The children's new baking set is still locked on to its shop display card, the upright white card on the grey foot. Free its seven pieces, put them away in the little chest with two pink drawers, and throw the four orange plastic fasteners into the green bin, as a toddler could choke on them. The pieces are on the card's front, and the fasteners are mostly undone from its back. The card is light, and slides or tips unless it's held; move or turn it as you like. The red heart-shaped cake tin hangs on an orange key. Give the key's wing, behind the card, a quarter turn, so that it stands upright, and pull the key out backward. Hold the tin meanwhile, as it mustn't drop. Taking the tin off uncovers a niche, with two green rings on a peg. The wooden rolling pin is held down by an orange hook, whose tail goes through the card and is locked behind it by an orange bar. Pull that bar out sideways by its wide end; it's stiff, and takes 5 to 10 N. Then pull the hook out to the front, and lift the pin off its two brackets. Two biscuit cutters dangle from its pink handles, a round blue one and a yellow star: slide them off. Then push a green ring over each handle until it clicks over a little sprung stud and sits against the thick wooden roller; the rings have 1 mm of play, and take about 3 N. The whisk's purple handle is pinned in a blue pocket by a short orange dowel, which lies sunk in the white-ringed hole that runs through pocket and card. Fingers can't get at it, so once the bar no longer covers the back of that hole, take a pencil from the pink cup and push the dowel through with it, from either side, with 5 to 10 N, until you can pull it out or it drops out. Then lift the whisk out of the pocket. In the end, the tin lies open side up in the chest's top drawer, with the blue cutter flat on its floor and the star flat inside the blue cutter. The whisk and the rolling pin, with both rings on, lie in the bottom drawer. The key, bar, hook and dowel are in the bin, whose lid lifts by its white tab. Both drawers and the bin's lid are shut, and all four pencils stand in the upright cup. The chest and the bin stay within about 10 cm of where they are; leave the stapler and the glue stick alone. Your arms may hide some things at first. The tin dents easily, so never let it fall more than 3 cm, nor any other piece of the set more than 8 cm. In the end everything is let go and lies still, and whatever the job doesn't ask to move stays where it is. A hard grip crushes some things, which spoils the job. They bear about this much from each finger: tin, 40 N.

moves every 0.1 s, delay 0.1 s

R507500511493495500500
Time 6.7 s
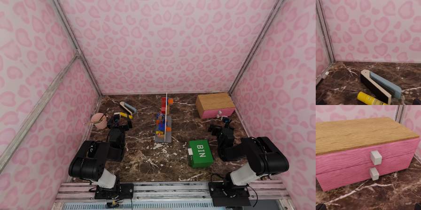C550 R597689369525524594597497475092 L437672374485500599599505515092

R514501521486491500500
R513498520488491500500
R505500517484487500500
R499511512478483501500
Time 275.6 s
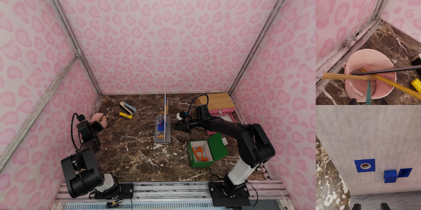C550 R520681357408539505508506599022 L393683369469545584583470547026

R497491499504498503500
R498492500503499502500
R499494501
R500496500
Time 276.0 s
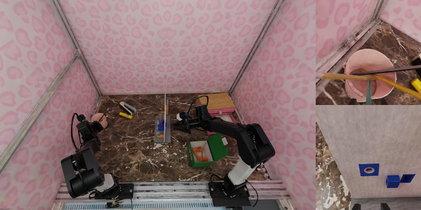C550 R519680356407536504505503600022 L393683369469545584583470547026

R500496500
R500497500
R500497500
hold
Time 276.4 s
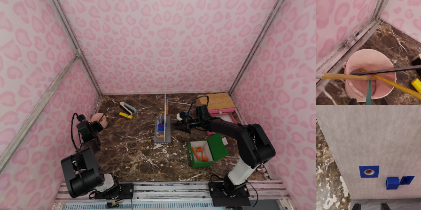C550 R519679356407536504505502600022 L393683369469545584583470547026

hold
hold
hold
R488503501 L500500500500500500474
R476505501499500499500 L500500500500500500474
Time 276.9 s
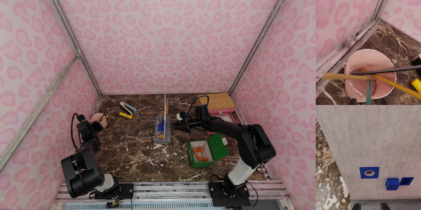C550 R519678356407536504505502600022 L393683369469545584583470547017

R466510503 L500496500498500499491
R464516508 L500491500497500499495
R476516513500503499500 L500486497496500499495
R489511515500504499500 L499483495496500500495
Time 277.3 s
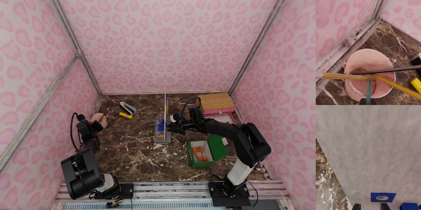C550 R509680353406535500501503600022 L394682368469546583583470547006

R497505515501505499500 L499482491497500500495
R499504513501504499500 L499483488
R500505512501503499500 L499484487
R500506511501503499500 L498484486
